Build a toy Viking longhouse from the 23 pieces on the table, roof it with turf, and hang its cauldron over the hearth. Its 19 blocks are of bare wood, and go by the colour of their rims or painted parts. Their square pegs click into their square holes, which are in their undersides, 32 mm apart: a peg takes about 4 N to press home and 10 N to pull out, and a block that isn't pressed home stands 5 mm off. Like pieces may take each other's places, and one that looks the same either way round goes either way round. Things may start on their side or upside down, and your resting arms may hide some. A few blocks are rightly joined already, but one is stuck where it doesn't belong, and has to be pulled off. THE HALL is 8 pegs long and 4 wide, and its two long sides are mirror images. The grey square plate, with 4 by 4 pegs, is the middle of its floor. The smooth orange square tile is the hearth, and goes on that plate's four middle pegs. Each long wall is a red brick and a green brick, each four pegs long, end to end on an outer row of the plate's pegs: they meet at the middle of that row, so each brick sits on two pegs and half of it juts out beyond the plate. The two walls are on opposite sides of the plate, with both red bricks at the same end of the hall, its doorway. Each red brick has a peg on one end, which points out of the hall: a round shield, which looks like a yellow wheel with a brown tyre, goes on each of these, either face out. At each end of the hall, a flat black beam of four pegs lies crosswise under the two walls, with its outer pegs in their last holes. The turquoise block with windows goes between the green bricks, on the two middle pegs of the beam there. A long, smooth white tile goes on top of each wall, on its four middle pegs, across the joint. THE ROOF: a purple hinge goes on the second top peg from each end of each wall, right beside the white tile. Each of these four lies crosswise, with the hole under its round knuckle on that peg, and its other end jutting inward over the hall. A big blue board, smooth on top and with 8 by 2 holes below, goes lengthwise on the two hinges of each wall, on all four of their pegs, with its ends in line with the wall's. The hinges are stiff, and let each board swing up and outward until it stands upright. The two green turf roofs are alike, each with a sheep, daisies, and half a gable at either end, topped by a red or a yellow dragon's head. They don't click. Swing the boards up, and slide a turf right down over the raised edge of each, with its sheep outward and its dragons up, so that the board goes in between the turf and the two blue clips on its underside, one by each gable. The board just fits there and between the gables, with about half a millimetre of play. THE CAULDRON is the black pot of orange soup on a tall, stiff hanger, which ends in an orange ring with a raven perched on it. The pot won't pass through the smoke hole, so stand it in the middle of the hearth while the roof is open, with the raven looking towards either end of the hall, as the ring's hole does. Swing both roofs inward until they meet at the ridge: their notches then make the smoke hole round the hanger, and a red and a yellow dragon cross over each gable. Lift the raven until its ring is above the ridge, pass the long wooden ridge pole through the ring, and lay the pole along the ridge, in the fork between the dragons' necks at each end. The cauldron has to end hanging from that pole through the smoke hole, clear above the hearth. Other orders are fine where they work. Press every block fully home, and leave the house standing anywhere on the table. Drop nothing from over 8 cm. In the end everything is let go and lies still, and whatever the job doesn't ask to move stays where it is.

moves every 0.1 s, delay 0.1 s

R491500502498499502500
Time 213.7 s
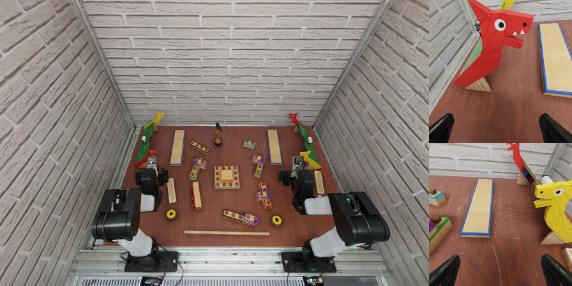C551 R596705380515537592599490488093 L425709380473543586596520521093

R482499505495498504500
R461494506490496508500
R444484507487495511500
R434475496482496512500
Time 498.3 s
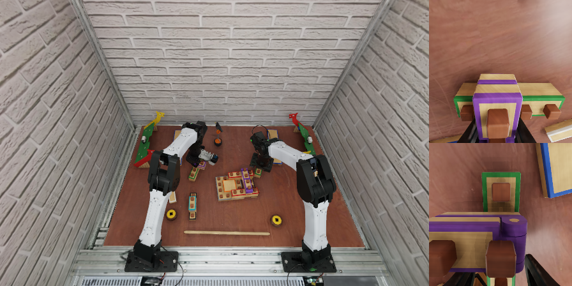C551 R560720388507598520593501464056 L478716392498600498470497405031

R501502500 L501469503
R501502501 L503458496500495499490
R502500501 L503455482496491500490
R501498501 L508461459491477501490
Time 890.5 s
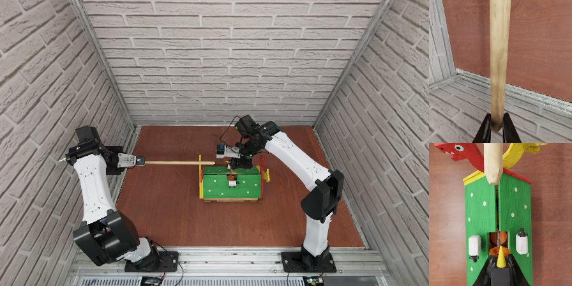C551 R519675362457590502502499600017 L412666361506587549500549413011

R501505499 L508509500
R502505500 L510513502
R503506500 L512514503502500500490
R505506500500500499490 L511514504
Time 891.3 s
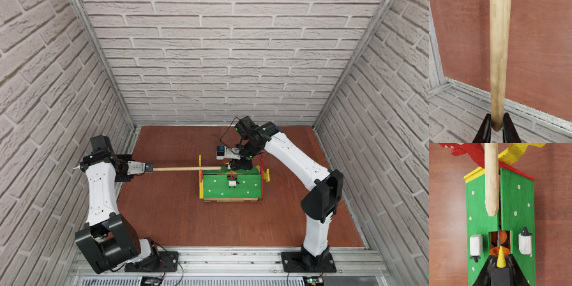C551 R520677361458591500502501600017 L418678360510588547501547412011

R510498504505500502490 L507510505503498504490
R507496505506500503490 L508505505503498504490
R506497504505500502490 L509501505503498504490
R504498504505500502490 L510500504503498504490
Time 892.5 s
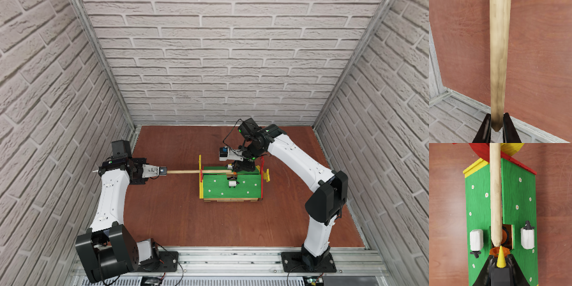C551 R522678361458591501503500600017 L430684361511587548501548413011

R503498503503500501490 L500498501502498503490
R503498504504500501490 L499497502502498504490
R503498504503500501490 L497496502502498504490
R503498503503500501490 L496496502502499504490
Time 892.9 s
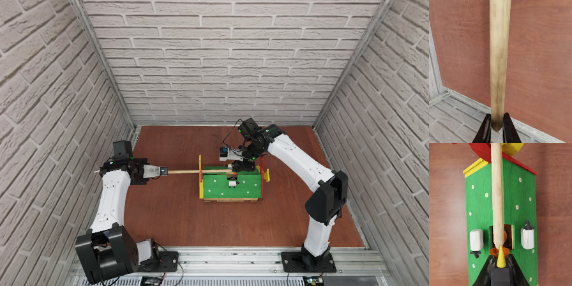C551 R522678361458591501503500600017 L431684361510587548502549413011

R503497503504500501490 L496497502501499503490
R503498504504500501490 L496497502501499503490
R503498504503500501490 L496497502502499503490
R503498504503500501490 L496497502502499503490
R503498503503500501490 L496497502501499503490
R503498503503500501490 L497497502501499503490
R503498503503500501490 L496497502501499503490
R503498504504500501490 L496497502501499503490
R503498504504500501490 L496497502501499503490
R503498503503500501490 L496497502501499503490
R503498503 L496497502501499503490
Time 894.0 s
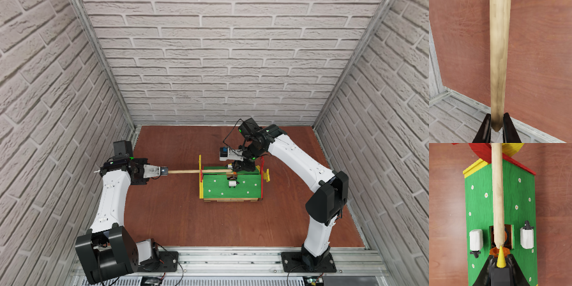C551 R522678361457590502503500600017 L430684361510587549502549413011

R503499503 L497497502501499503490
R503499503 L498496502
R503499503 L499496502
R503499502 L499496502
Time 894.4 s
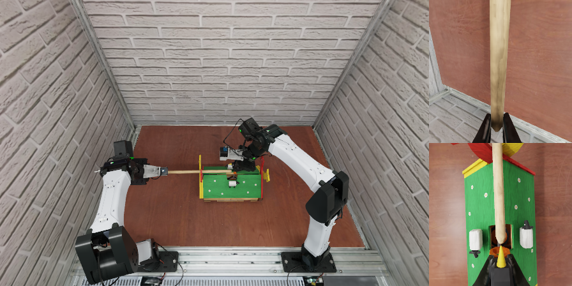C551 R522677361457590502503499600017 L430684361508587548501548412011

R503499502 L500496502
R502499502 L500496502
R501499502 L500496502
R501500502 L500496502
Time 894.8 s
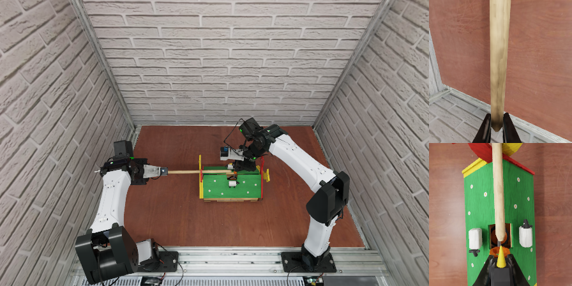C551 R523677361457590502503499600017 L430684361507587548501548412011

R501500502 L500496502
R501500502 L500496502
R501499502 L500496502
R501500502 L500496502
L500496502
L500497502
L500497502
L500498501
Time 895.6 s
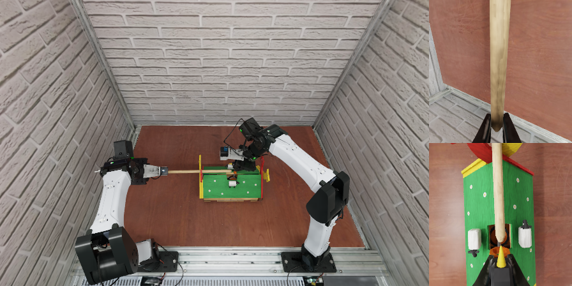C551 R523677361457590503503498600017 L430684361507587549501549413011

hold
hold
hold
hold
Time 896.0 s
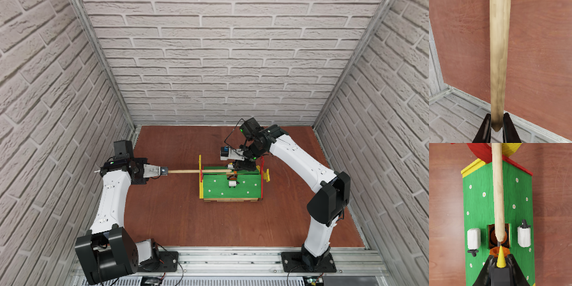C551 R523677362456590503503498600017 L430684361507587549501549413011

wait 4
R499502500
R498503500
R497503501
R497503501
R497503501
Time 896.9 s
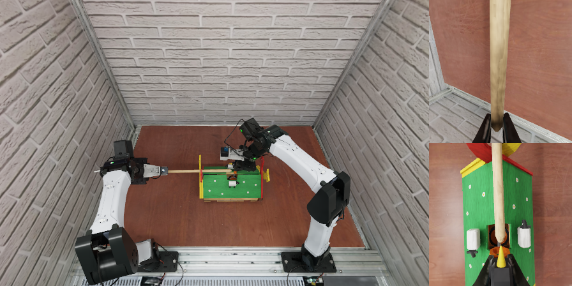C551 R523678362456590504503497600017 L430683361507587549501549413011

R497504501
R498504501
R498503501
R498503500
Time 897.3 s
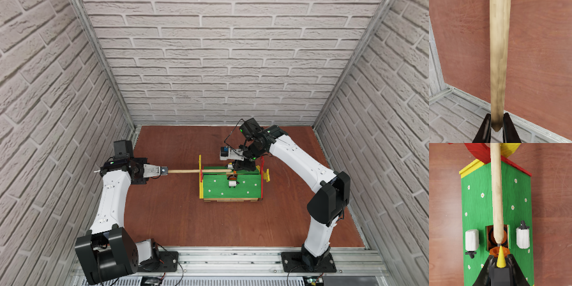C551 R522678362456590504503497600017 L430683361507587549501549413011

R498503500
R498503500
R497503501
R495503501
R494503501
R491503501
R489503501
R487503501
R486503503
R486503504
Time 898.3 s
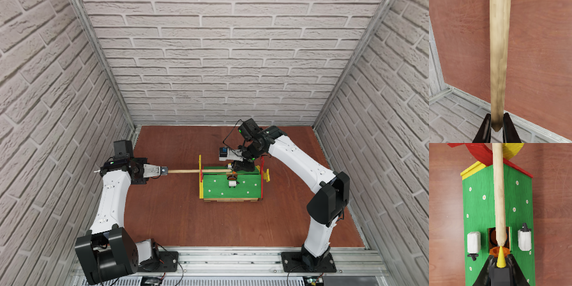C551 R521677361456590504503497600017 L430683361507587549501549413011

R486505504
R486505504
R486505504
R488505504
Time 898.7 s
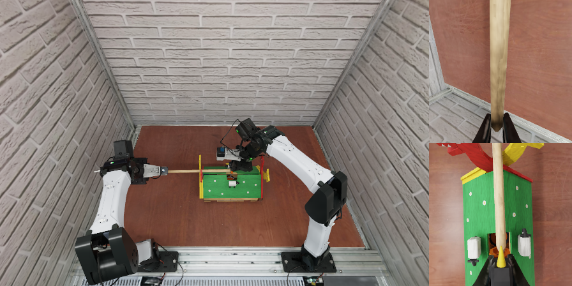C551 R519677361456590504503497600017 L430683361507587549501549413011

R490505503
R491505503
R491505502
R492505502
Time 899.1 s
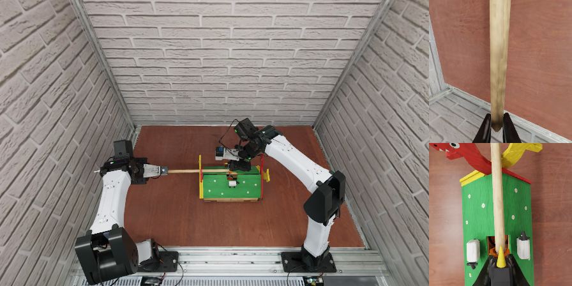C551 R518677362456590505503496600017 L430683361507587549501549413011

R492505502
R492505502
R492505502
R492505502
R492505502
R492505502
R492505502
R492505502
R492505502
R492505502
R494504502
R497503502
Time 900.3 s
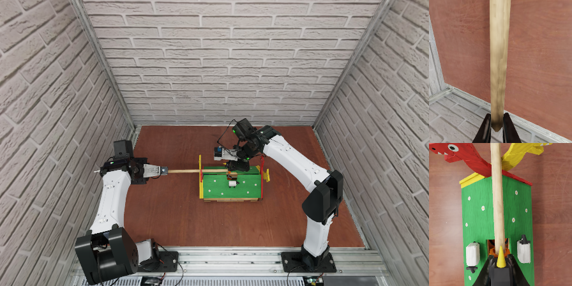C551 R516678362456590504503497600017 L430683361507587549501549413011

hold
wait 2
L502500500
L503500500
L507500500
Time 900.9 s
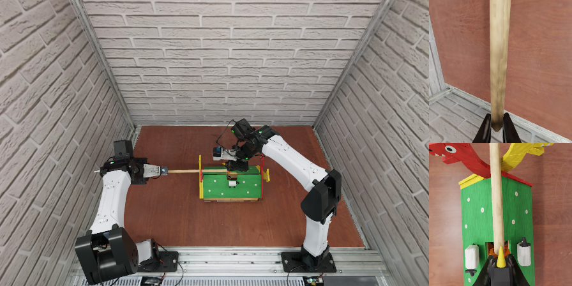C551 R516678362456590504503497600017 L430683361507587549501549413011

L510500500
L515501500
L519501500
R501500500 L524503499
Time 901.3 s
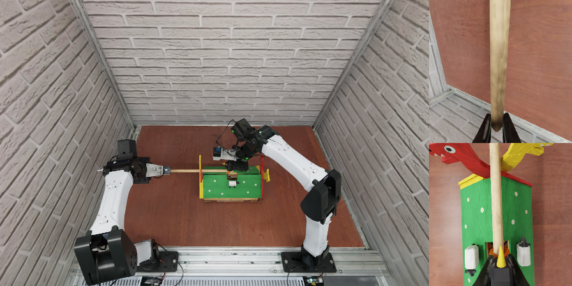C551 R516678362456590504503497600017 L433683362507586550500550413011

R502500500 L528504498
R505500500 L532505497
R507500500 L534507497498498498490
R510500500 L534508496498498497490
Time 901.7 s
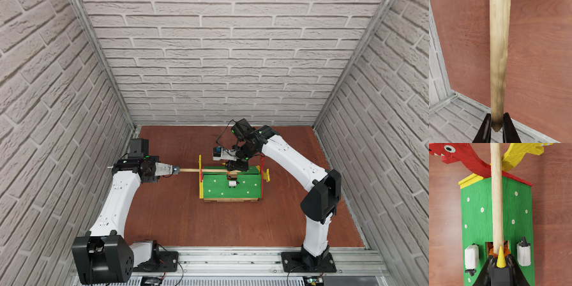C551 R516678362457590504503497600017 L442682363506586551498551414011

R511500499 L533509496498497497490
R511500499 L533509497498497498490
R511500498 L535509498498497498490
R509498498 L536509499498498497490
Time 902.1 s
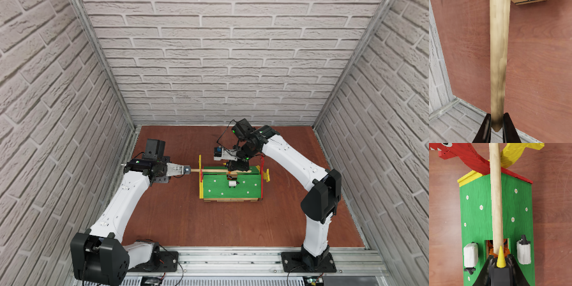C551 R517679363457590503504498600017 L453682362506586551498552414011

R507497497 L536509500497498497490
R506495498 L535508501498498497490
R506495498 L532506502498498498490
R505495498 L525504503
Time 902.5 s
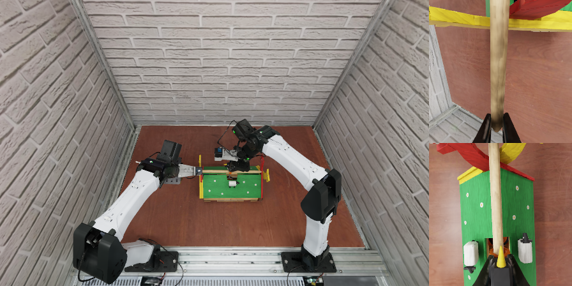C551 R518680362458591503504499600017 L463683361507586551499551414011

R506496498 L527505503
R506496497 L527506503498500497490
R506496496 L526506503499500496490
R505496496 L526506503499501496490
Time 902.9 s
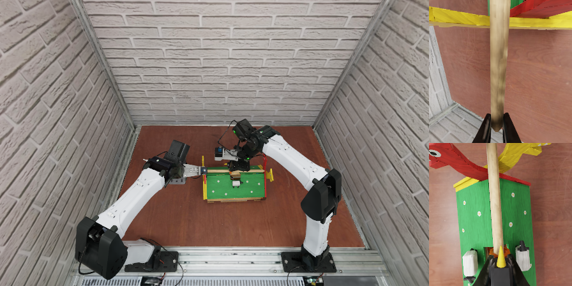C551 R518680363458591503504498600017 L467683361503586550500550414011

R504495496502498502490 L527505504500502495490
R503497496502497501490 L528506504500503495490
R502498497502497501490 L529507504500504494490
R501498497502497501490 L529508504499504494490
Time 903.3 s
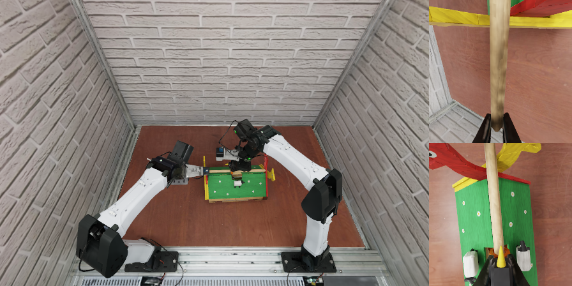C551 R519680363459591503504499600017 L468683361501586550501550414011

R500498497502497501490 L528509504499504494490
R500499497502497502490 L527510504499504494490
R499499497502497502490 L526510505499505494490
R498499496502497502490 L526510505499505494490
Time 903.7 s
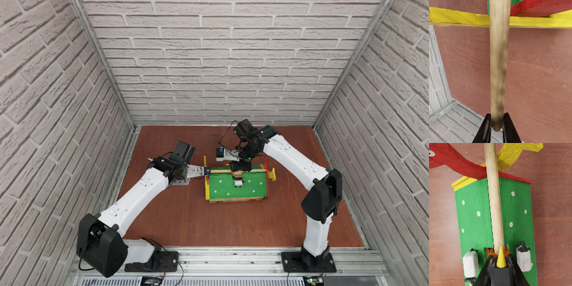C551 R520681363460592503504498600017 L469683360500586551502551414011

R498498496501497502490 L526510505499505494490
R498498496501497502490 L526510505499505494490
R499499496501497502490 L526510505499505494490
R498498496501497502490 L526510505499505494490
R498499496501497502490 L526510505499505494490
R498498496501497502490 L526510505499505494490
R498498496501497502490 L526510505499505494490
R498498496501497502490 L526510505499505494490
R498498496501497502490 L526510505499505494490
R498498496501497502490 L526510505499505494490
R498498497501498502490 L526510505499505494490
